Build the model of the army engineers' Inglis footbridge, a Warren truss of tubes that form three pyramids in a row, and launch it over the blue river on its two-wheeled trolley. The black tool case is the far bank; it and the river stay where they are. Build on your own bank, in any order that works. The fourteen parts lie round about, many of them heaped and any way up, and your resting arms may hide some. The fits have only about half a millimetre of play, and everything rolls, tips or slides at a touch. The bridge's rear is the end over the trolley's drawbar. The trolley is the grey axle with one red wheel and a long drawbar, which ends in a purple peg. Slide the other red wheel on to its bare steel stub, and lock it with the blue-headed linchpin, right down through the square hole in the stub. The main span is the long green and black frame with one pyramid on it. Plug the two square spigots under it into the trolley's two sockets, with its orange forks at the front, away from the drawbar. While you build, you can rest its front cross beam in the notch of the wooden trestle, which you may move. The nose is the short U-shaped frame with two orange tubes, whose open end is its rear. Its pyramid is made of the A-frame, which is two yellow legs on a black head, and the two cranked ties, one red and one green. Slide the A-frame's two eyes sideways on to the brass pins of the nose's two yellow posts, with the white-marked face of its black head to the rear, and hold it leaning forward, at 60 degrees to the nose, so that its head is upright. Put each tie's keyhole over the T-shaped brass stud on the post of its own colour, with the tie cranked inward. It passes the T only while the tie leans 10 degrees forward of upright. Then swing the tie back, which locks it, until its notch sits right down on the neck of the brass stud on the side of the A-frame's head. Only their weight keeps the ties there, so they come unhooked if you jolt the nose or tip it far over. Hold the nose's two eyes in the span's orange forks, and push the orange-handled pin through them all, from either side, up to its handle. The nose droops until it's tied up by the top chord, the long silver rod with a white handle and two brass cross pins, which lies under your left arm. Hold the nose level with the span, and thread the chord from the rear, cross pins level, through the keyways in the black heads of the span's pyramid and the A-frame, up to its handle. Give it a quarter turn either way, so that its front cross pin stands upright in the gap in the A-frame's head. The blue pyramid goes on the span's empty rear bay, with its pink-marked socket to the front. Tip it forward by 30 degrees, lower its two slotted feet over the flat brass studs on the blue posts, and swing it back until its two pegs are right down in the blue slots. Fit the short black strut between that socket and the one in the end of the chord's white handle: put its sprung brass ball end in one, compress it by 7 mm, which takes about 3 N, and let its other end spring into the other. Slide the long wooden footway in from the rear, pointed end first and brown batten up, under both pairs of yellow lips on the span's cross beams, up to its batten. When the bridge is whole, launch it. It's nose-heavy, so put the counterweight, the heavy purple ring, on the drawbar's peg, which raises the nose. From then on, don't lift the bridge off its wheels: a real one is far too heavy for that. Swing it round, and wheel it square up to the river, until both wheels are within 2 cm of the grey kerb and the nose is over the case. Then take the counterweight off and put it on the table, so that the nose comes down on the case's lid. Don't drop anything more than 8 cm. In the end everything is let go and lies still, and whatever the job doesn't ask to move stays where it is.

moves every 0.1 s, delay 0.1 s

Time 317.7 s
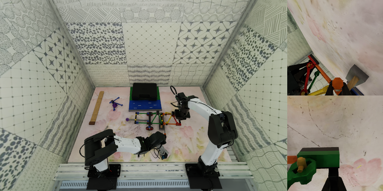C550 R566702356500600502600500495010 L534701324565558549432573503012

L504494511
L504494511
L503493510
L503493510
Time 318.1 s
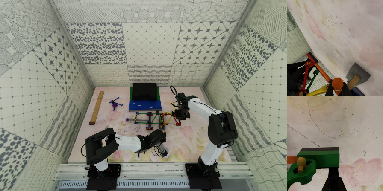C550 R566702356500600502600500495010 L534701327565558549432573503012

L503493510
L504493511
L502496509
L500498508501499500490
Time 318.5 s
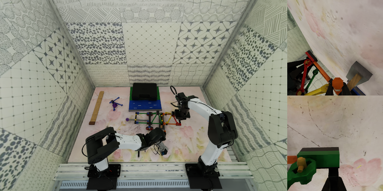C550 R566702356500600502600500495010 L534701329565558549432573503012

L498500507
L498500506
L498500505
L498500504
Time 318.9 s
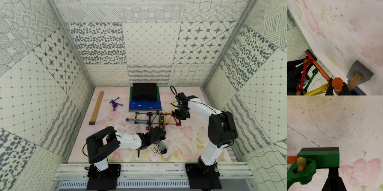C550 R566702356500600502600500495010 L534701330565558549432573503012

L498500504
L498500503
L498500503
L498500503
L499500502
L499500502
L499500502
L499500502
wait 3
L499500503499499501490
L500499505498498501490
L500499504
hold
hold
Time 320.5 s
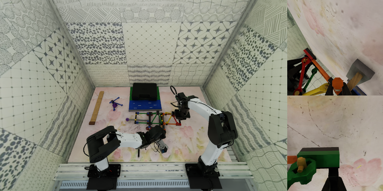C550 R566702356500600502600500495010 L535701332564559549432573502012

hold
L499500503
L499501506
L499500506
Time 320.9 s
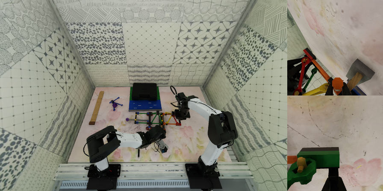C550 R566702356500600502600500495010 L535701332564559549432573502012

L499501505
L499501504
L499501503
L499501502
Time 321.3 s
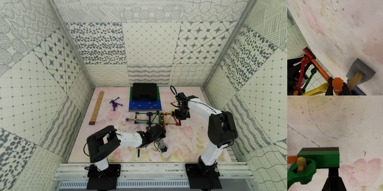C550 R566702356500600502600500495010 L535701333564559549432573501012

L499501502
L499501502
L499501501
hold
hold
hold
hold
L499501501501499501490
L498501503
L498501503
L499501502
L498501502
L498501502
L498501501
L498501501
L498501501
L498501501
L499501501
L499501501
L499501501
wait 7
L498501501
L498501502
L498501502
L498501502
L498501502
L498501502
L499501502
L499501502
L499501502
hold
hold
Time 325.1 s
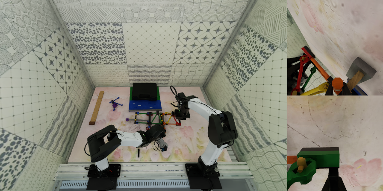C550 R565702356500600503600500495010 L535701334564559550431573502012

hold
hold
hold
L499501500
L498501500501500500490
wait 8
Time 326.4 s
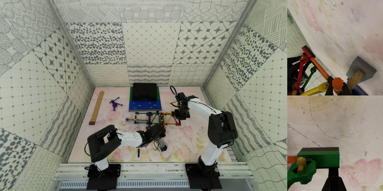C550 R565702356500600503600500495010 L534701334564558550432573502012

hold
L500499495
L501498492500500500490
L502497490499500499490
L503497487
L503496487
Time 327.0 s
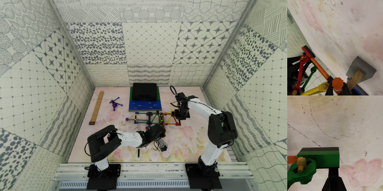C550 R565702356500600503600500496010 L534701334564558551431573502012

L502498485
L501499483498501500490
L500500483
L500500483497502500490
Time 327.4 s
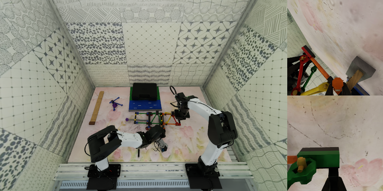C550 R565702356499600503600501496010 L534701334563557553431572503012

L501500483497502500490
L501500484497502500490
R502500500 L501500484496502500490
R502500501 L501500484496502500490
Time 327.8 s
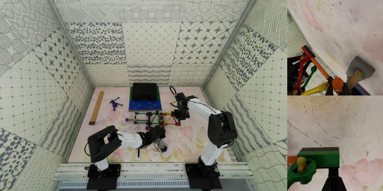C550 R565702356499600502600501496010 L534701334563557553431573503012

R502500501 L501500484496502500490
R502500501 L501500484496502500490
R502500501 L501500484496502500490
R502500501 L501500484496502500490
R502500501 L501500484496502500490
R502500501 L501500484496502500490
L501500484496502500490
L501500484496503500490
L501500484496503500490
L501500484496502500490
L501500484496503500490
L501500484496503500490
L501500484496503500490
L501500484496502500490
L501500484496503500490
L500502489498502501490
L498503493499501501490
L497505495499500501490
L497505497
L496502492
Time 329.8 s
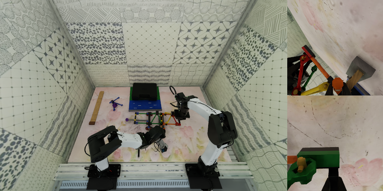C550 R565702356500600502600501497010 L534701334563556553432573503012

L495499487497502501490
L495500487497502501490
L495500488497501502490
L496500489497501502490
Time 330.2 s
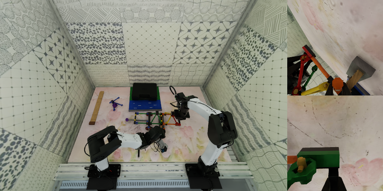C550 R565702356499600502600501497010 L534701333563556553432574503012

R502500501 L496500489497501502490
R502500501 L496500489497501502490
R502500501 L496500489497501502490
R502500501 L496500489497501502490
R502500501 L496500489497501502490
R502500501 L496500492497501502490
R502500501 L496500495497502502490
R502500501 L497500497497502501490
R502500501 L497499500497502501490
L497499502497502501490
L497499501498501502490
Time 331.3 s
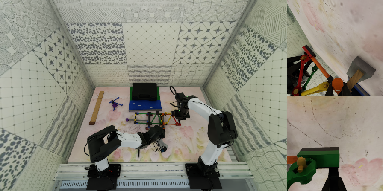C550 R565702356500600502600501496010 L534701334565556552433574504012

L497499500
L497499500
L497499500
L497498500
L497499500
L497499500
L497499500
L499499499
L501499499
L500499502
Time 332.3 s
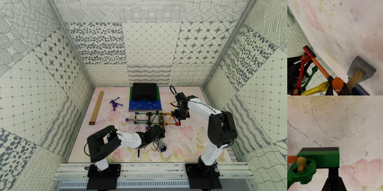C550 R565702356500600502600500496010 L534701334565556551433574504012

L499499504499498502490
L499499504
L499499507
L499499510
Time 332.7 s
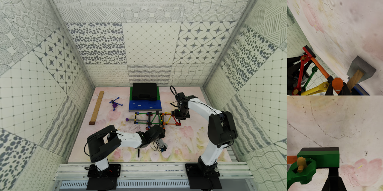C550 R565702356500600503600500496010 L534701334565557551432573504012

L499499512
L499499513
L499499512
L498499513
